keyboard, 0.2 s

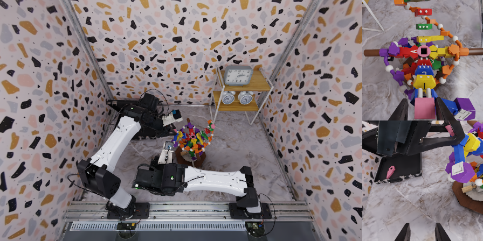R -73 615 295, -15 54 83, 95 30 -2, 27. L -24 598 427, 70 70 14, 18 2 -98, 34. Camera 879, 2 77 64, 100 -2 0

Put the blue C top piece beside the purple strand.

L> a10 r12 s2 i2 q1 l1
